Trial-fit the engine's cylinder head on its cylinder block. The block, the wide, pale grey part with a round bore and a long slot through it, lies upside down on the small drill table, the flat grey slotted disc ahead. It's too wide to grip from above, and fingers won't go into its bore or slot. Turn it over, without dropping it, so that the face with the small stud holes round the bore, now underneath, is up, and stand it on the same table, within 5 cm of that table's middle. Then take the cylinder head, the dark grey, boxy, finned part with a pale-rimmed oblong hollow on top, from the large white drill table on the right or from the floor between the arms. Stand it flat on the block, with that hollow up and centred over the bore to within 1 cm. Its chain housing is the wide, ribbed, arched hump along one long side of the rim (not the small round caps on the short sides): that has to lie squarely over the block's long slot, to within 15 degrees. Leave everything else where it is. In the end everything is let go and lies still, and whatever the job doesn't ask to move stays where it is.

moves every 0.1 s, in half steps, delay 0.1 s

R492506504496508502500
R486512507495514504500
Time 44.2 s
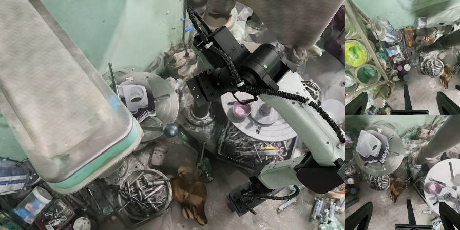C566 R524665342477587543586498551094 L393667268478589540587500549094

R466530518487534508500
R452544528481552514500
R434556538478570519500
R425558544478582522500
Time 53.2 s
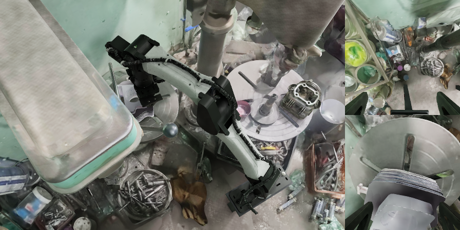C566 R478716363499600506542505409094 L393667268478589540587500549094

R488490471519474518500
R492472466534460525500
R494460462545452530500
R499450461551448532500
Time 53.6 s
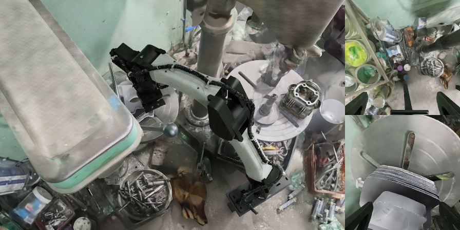C566 R479717358491599514549517414094 L393667268478589540587500549094

R502450475561464538500
R504452498570482546500
R500458514578500552500
R494458523582510557500
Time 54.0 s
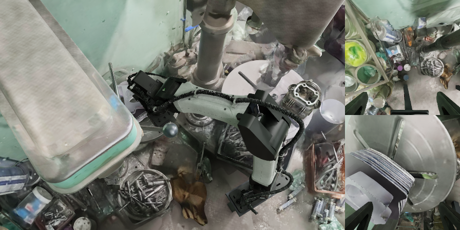C566 R484719346474592529559539430094 L393667268478589540587500549094

R486456532581518559500
R486456536578522559500
R486452539565522550500
R492448538552520542500
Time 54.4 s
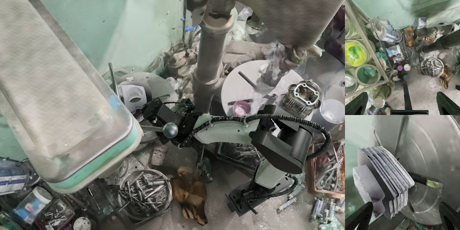C566 R485724343457571556546571446094 L393667268478589540587500549094

R493442539538518530500
R495444537528516523500
R500456529520512513500
R507468522516510508500
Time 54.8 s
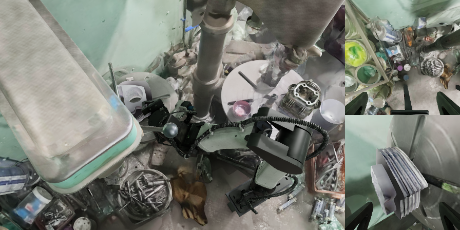C566 R482720346451556566534583455094 L393667268478589540587500549094

R511476519512510503500
R512480518512510501500
R512480518512508501500
R512480518512508501500
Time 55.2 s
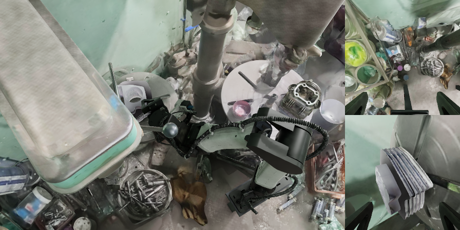C566 R482719346450555568532584456094 L393667268478589540587500549094

R511480517512508501500
R511482517512508501500
R512482518512508501500
R513482516512508501500
R513482516510508499500
R513482516510508499500
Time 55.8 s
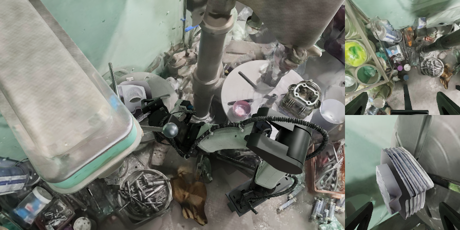C566 R482719346450554568531584456094 L393667268478589540587500549094

R513482516510508499500
R507480519510508499500
R501478524510508499500
R497476534510506499500
R493470546512502501500
R501464560512496503500
R510464569512490503500
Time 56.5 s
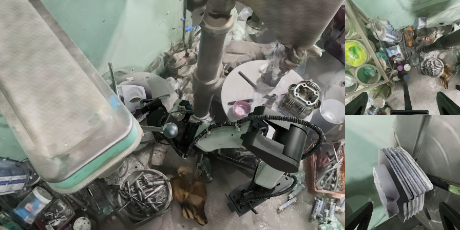C566 R481721347451555567533583456094 L393667268478589540587500549094

R513464574511484505500
R508466568511478505500
R501466563511474505500
R495468562512472503500
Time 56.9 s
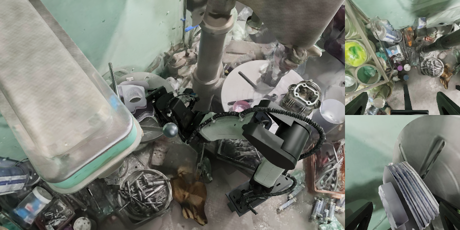C566 R485720357448555565534583457094 L393667268478589540587500549094

R487464563512470503500
R480458566514470507500
R475454567514472507500
R472458563516472506500
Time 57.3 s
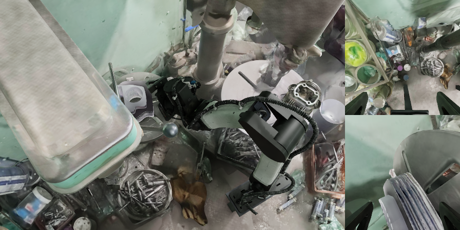C566 R485721365441556557539583459094 L393667268478589540587500549094

R469460561516472506500
R470464559514472504500
R478468551512478503500
R485472541512482501500
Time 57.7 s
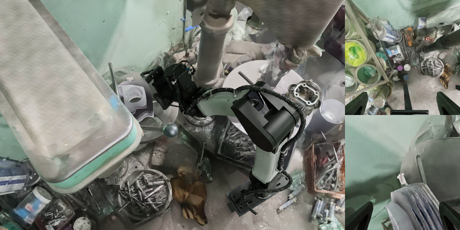C566 R480720373432553551541585465094 L393667268478589540587500549094

R493476524510488499500
R499478519508492498500
R501478517510494499500
R502476518510496499500
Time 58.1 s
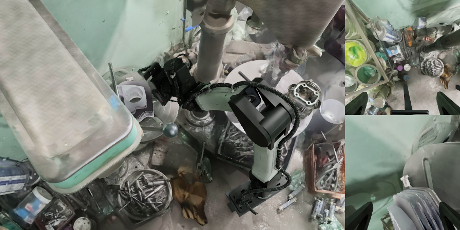C566 R479719375430553548542585468094 L393667268478589540587500549094

R502476518509496501500
R502476518509498501500
R502476518509498501500
R502476518509498501500
